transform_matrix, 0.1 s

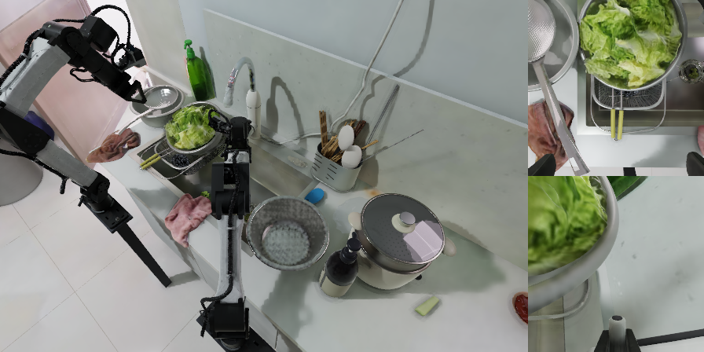R 530 173 93, 62 75 -23, 54 -20 82, 11. L 270 350 295, 44 0 -90, 0 -100 0, 94. Camera -53 -462 812, 48 41 -77, 64 -77 -1
right matrix: -0.563 0.541 0.625 0.530 0.633 -0.205 0.747 0.173 0.532 0.816 -0.227 0.093; gripper: 0.011
left matrix: 0.897 -0.004 0.443 0.270 -0.004 -1.000 -0.002 0.350 0.443 0.000 -0.897 0.295; gripper: 0.094

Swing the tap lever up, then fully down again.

right matrix: -0.416 0.628 0.658 0.531 0.563 -0.391 0.728 0.165 0.715 0.673 -0.191 0.105; gripper: 0.006
left matrix: 0.897 -0.004 0.443 0.270 -0.004 -1.000 -0.002 0.349 0.443 0.000 -0.897 0.295
